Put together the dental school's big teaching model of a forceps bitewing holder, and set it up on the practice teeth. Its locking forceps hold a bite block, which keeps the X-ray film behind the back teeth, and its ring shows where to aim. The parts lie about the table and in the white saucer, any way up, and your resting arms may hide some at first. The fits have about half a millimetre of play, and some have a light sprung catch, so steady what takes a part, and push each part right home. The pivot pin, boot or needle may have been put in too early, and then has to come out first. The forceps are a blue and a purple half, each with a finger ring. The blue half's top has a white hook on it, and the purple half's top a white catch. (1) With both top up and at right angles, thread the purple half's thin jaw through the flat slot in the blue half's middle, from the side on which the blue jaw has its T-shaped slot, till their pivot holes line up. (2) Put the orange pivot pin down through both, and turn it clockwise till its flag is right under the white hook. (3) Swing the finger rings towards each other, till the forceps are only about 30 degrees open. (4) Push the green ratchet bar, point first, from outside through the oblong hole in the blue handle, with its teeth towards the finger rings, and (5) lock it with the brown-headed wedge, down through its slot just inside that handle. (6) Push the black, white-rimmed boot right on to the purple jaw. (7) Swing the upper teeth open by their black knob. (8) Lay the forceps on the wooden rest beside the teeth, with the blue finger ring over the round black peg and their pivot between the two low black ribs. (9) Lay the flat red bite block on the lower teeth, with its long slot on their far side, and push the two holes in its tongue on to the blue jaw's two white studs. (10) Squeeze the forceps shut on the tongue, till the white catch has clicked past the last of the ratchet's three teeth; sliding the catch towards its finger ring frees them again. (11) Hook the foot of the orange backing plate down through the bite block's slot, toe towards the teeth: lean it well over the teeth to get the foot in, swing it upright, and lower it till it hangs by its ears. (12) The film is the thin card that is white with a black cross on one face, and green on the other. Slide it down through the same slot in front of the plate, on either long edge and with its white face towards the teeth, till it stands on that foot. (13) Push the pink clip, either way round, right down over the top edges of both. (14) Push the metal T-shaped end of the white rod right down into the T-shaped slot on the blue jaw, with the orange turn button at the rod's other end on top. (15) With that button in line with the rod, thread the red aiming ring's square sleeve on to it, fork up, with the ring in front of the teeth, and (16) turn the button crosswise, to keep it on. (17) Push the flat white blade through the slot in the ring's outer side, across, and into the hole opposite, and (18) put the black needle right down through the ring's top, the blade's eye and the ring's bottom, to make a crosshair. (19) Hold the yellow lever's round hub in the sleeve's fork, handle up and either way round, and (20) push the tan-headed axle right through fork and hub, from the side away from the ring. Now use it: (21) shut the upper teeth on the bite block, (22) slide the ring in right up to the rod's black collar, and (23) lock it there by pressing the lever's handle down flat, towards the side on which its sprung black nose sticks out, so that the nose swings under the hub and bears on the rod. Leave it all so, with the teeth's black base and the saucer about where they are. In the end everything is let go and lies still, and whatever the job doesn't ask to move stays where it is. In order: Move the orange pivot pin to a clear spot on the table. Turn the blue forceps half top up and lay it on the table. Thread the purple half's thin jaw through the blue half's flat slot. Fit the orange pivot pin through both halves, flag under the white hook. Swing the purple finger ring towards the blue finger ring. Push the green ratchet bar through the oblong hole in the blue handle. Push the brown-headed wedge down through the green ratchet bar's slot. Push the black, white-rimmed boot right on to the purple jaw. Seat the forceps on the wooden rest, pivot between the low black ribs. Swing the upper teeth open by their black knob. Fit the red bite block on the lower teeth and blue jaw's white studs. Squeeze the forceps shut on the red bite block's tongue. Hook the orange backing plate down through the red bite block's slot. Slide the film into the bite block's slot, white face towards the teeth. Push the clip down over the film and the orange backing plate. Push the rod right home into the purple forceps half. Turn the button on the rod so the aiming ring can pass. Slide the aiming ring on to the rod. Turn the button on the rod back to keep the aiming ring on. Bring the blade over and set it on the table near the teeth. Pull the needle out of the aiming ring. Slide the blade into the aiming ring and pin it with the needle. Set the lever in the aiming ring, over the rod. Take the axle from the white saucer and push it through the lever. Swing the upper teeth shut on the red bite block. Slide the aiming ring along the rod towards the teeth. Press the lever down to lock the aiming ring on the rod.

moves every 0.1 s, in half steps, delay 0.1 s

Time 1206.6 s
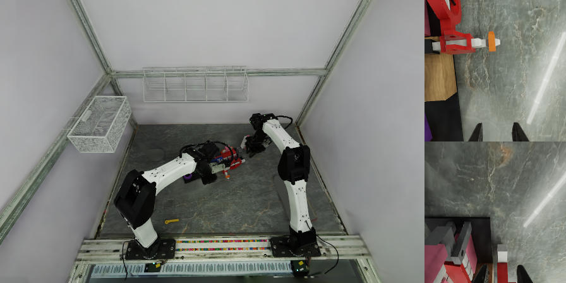C551 R553695385478597494540504408027 L496688347526596514528506404028

L447518449494508527500
L446520451494508527500
L441524443493508529500
L431528430490510534500
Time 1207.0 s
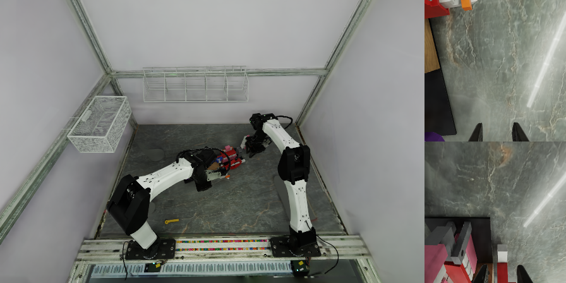C551 R553695385478597494540504408027 L489690339516598510523506403028

L429526426492510535500
L429526429492510535500
L427526429491510537500
L425526428491510537500
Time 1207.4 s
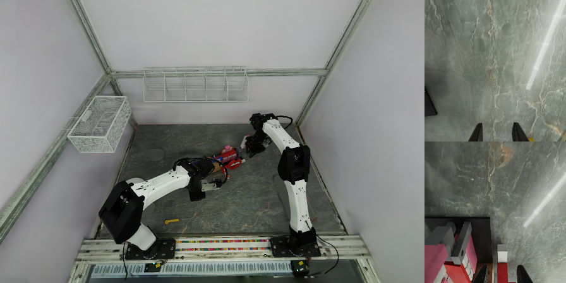C551 R553695385478597494540504408027 L481693329503600505517504402028

L424526430491510537500
L426524431492510535500
L441516451493506529500
L449512458494506527500
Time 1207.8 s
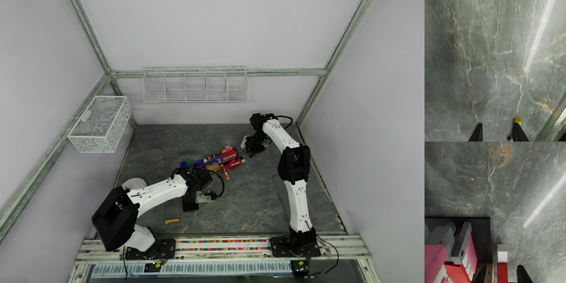C551 R553695385478597494540504408027 L473697319491600500511501401028

L454510464494504525500
L453512463494504525500
L455508466495502523500
L462506471496502521500
